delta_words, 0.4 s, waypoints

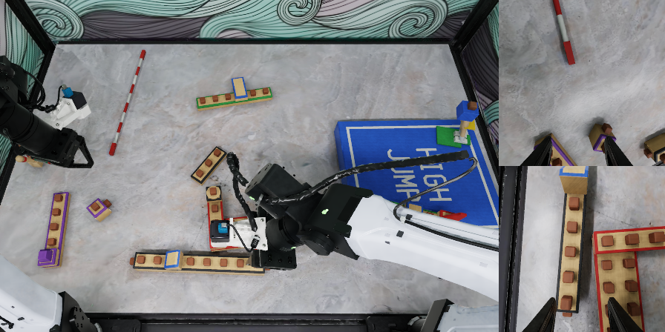R 2 637 153, -49 87 -4, -4 2 100, 50. L -353 630 334, 26 97 3, 92 -23 -31, 51. Camera 717, 0 89 45, 100 0 0

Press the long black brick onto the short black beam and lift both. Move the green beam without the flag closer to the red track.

R right 21 down 16 near 19 tipaway 1 cw 5 open 1 L right 43 up 3 away 76 tipaway 12 cw 12 tipright 9 open 1
